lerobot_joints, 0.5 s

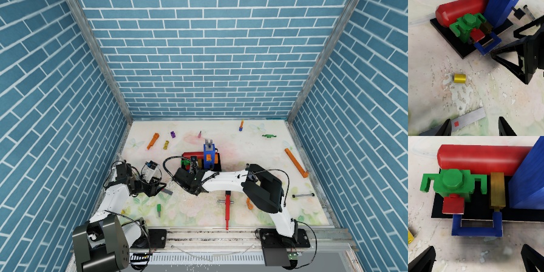R joints 66 120 83 -29 35 54, 278 88 58, 65 6 -76, 8 -100 -1, 93. L joints 18 63 27 -35 47 42, 224 248 93, 44 -63 -64, -61 -73 30, 48. Camera -123 35 861, 64 0 -77, 0 -100 -1
{"right_j1.pos": 66.5, "right_j2.pos": 120.5, "right_j3.pos": 83.1, "right_j4.pos": -28.6, "right_j5.pos": 35.5, "right_j6.pos": 54.4, "right_grip.pos": 99, "left_j1.pos": 18.3, "left_j2.pos": 62.7, "left_j3.pos": 27.1, "left_j4.pos": -35.0, "left_j5.pos": 47.1, "left_j6.pos": 41.7, "left_grip.pos": 51}

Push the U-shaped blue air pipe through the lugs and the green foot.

{"right_j1.pos": 66.8, "right_j2.pos": 120.4, "right_j3.pos": 83.7, "right_j4.pos": -29.1, "right_j5.pos": 36.7, "right_j6.pos": 54.6, "right_grip.pos": 100, "left_j1.pos": 18.3, "left_j2.pos": 62.7, "left_j3.pos": 27.1, "left_j4.pos": -35.0, "left_j5.pos": 47.1, "left_j6.pos": 41.7, "left_grip.pos": 52}
